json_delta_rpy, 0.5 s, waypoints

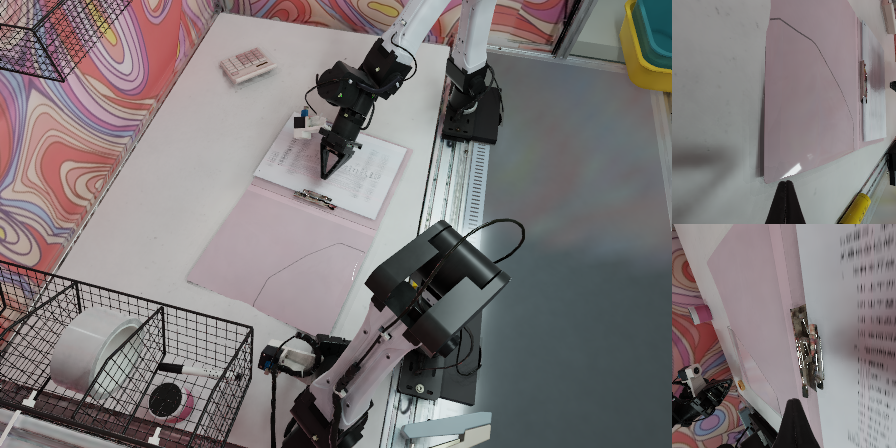R 265 18 63, 26 71 -66, -24 -61 -75, 0. L 181 357 47, 39 -66 -64, -9 -72 69, 0. Camera 101 560 810, 13 -49 -86, -97 -25 0

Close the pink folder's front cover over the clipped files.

{"right": {"position": {"x": -0.8, "y": -0.8, "z": -1.0}, "rotation": {"roll": 0.1, "pitch": 0.2, "yaw": 0.0}}, "left": {"position": {"x": 5.3, "y": -0.6, "z": 12.5}, "rotation": {"roll": -2.0, "pitch": -2.1, "yaw": 1.2}}}
